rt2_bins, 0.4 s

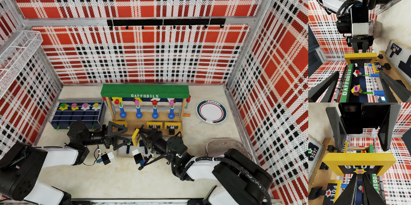R 268 -14 202, 65 76 -2, 1 2 100, 13. L 247 53 206, 8 -100 0, 1 0 -100, 93. Camera -130 -72 877, 64 1 -77, 0 -100 -1

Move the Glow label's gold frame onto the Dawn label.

0 129 128 129 128 127 128 255 128 128 128 127 127 128 0
